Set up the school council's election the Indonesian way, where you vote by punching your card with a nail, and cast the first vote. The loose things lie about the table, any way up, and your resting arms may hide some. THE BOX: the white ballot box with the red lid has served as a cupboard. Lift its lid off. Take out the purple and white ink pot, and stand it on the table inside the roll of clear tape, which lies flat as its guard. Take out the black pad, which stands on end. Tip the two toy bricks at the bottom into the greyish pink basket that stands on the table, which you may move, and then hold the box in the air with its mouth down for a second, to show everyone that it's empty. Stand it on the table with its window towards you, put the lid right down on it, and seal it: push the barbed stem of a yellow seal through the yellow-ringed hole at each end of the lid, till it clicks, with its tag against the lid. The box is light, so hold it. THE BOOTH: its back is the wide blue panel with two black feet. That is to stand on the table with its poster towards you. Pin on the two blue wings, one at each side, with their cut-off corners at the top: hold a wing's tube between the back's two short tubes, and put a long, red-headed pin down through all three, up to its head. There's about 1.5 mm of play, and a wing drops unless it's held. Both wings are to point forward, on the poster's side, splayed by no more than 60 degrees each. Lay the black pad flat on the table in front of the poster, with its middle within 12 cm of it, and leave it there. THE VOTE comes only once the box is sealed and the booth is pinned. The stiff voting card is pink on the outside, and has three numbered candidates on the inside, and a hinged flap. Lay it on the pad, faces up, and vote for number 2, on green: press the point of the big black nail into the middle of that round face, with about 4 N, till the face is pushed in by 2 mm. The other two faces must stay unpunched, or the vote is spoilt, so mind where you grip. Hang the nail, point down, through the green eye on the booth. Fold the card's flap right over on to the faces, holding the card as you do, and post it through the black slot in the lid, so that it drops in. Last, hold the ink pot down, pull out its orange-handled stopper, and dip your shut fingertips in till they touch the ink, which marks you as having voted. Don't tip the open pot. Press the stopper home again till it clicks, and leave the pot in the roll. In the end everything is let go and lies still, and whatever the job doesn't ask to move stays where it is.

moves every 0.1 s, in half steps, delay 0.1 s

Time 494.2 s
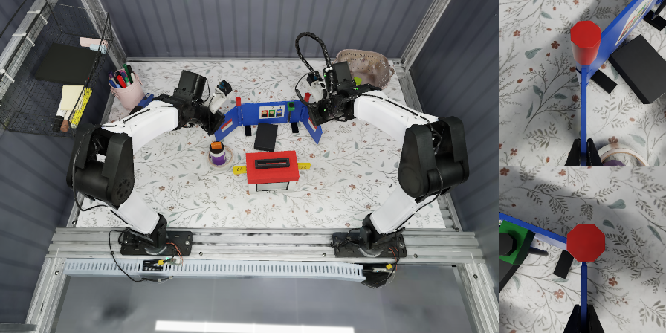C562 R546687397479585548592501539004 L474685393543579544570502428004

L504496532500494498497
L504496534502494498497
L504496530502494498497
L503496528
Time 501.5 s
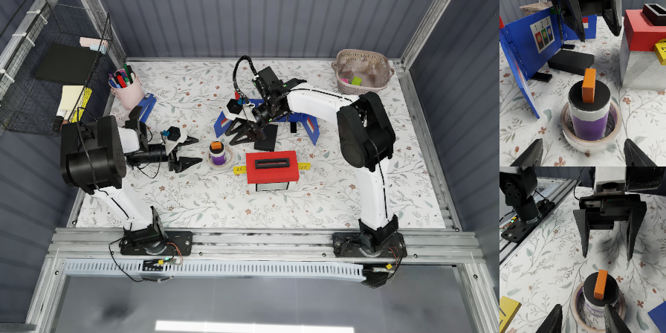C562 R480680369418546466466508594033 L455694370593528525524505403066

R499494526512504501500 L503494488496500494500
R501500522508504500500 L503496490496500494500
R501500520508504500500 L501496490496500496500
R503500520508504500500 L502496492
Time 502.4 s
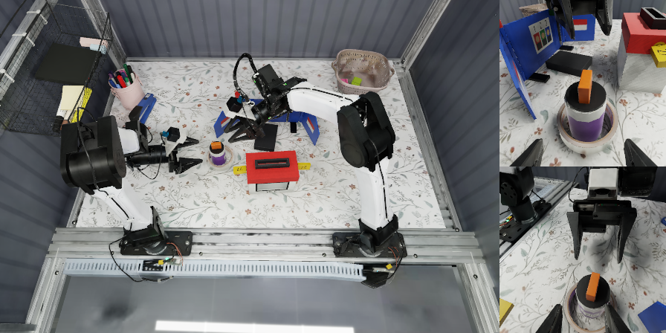C562 R480679371417545468466504594033 L455693369593527524524504403066

R503502518506504498500 L502496494
R503502518506504498500 L502498496
R503500518506504498500 L502498496
R503500516504504498500
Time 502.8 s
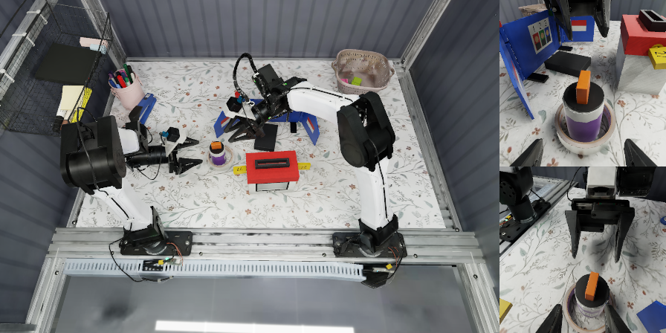C562 R480679372417546469467504594033 L455693369593527524524502403066

R503500510
R502502506
R500502504
R500502504
R502502504
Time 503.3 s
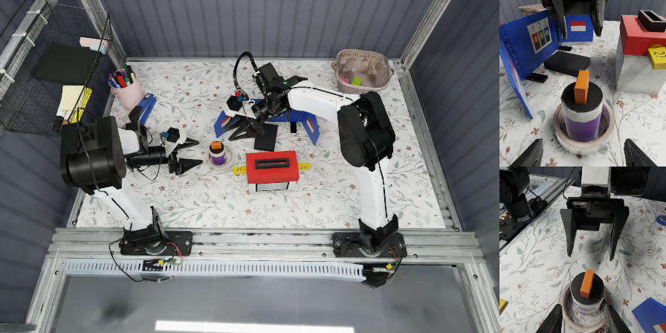C562 R480679373417546470467503594033 L455693368593526524524502403066

R500500504
R502502504
R502502504
R498506502 L506504502
R494510502 L512506503
R484520499 L526512509
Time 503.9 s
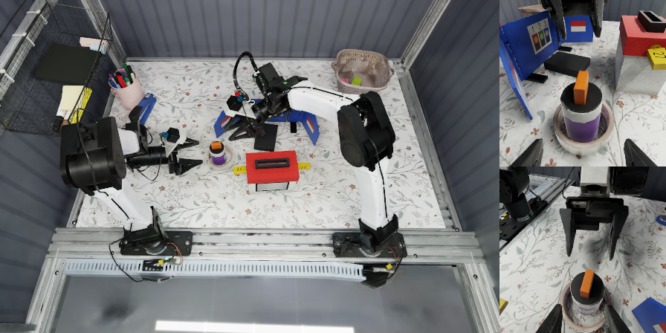C562 R480679373417546470467503594033 L455693368593526524525502403066

R476530495 L539516516
R472538491 L547520522
R467544484 L542518532
R475538483 L526512537506496504500
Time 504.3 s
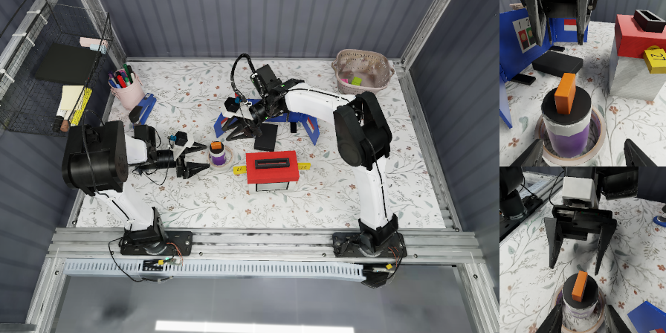C562 R477681374416546471468500595033 L462696366594525521522498403066

R479534487 L520512539506494504500
R482528491 L518518535504492504500
R486524491 L515518525502494506500
R485526487 L515518525502494506500
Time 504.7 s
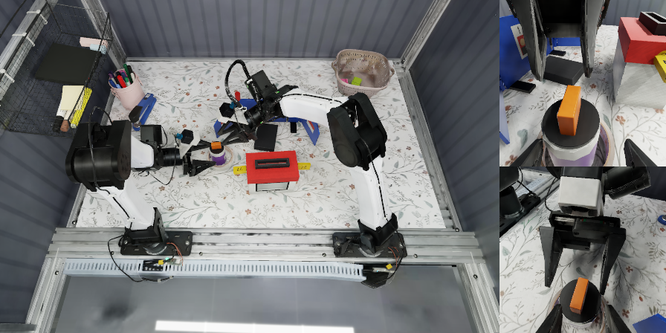C562 R474685373416546471468500595033 L466697369595523522522499403066

R485526485 L515514525504494506500
R487524487 L515518521502494506500
R485524487 L513518519502494506500
R485526487 L509516522504494508500
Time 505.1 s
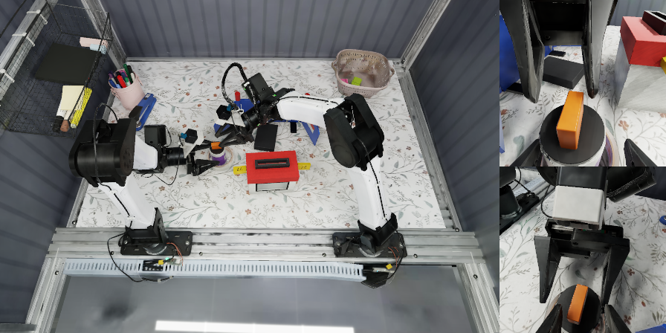C562 R472686372416546471468500595033 L468698370595523521522499403066

R487524487 L507516520504494508500
R489522487 L505516518502494508500
R491520486 L503516516502494506500
R495520488 L501516514502494506500
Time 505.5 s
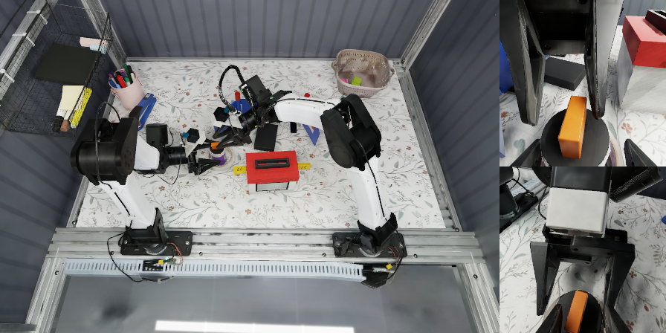C562 R470687372416546471468500595033 L469698370595523522523500403066

R497520488 L501516514502494506500
R499518488 L501514512502494506500
R499518488 L501514514502494506500
R499516488 L501516512502496506500
